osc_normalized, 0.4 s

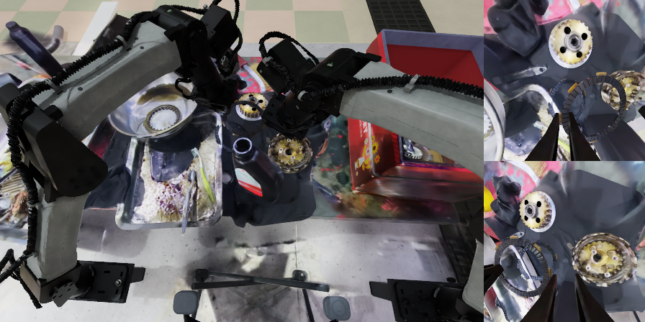R 373 -39 118, 33 18 -93, -37 -88 -30, 25. L 419 96 119, 15 -21 -97, -33 -93 15, 13. Camera 61 19 572, 42 5 -91, 5 -100 -3

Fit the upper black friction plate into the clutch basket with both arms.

[0.000, -0.002, 0.000, 0.002, 0.005, -0.005, 0.46, 0.004, -0.005, -0.005, -0.012, -0.013, 0.000, 0.85]
